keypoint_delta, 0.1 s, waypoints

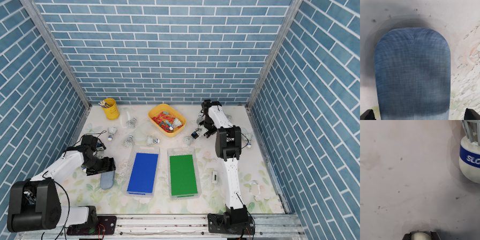R 178 863 598, 2 100 -4, -55 5 84, 19. L -365 832 358, 14 98 15, 98 -16 14, 78. Camera 881, 1 77 64, 100 -1 0

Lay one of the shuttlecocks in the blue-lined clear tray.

R500498499497500506502499499 L494434503486506503500500486
